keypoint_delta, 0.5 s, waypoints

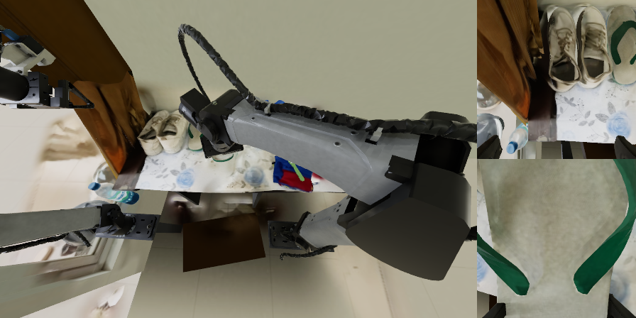R -65 388 261, -11 92 39, 97 1 25, 77. L -458 230 304, 1 87 49, 100 0 -2, 93. Camera 553, -2 87 49, 100 3 0

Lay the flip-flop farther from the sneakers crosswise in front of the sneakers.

R415483496508502427374500479
